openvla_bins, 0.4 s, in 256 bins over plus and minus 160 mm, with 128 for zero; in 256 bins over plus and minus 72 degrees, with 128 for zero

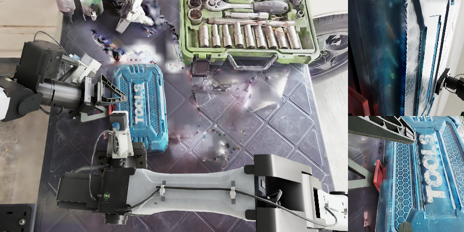R -113 46 641, -7 -59 81, 100 -3 6, 0. L -146 -26 670, 80 16 57, 59 -36 -73, 92. Camera 704, 5 -35 -94

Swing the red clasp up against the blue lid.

128 128 128 128 128 128 0 127 129 129 128 128 128 254
